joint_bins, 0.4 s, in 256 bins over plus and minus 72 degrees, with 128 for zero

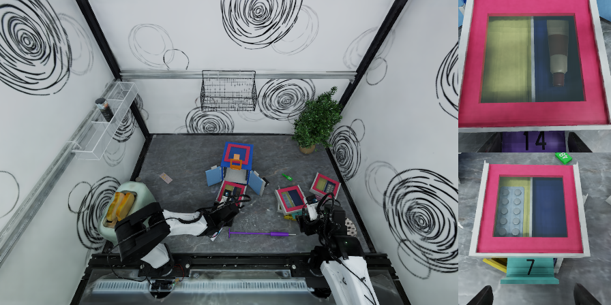R joints -3 20 18 -47 -11 -12, 181 -281 81, 66 15 -74, 23 -97 0, 70. L joints -59 89 32 0 -24 -33, 236 59 28, 61 -20 -76, -29 -96 2, 56. Camera -126 52 888, 64 0 -77, 0 -100 1

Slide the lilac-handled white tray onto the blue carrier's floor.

127 128 128 128 127 127 190 128 130 129 128 128 128 111
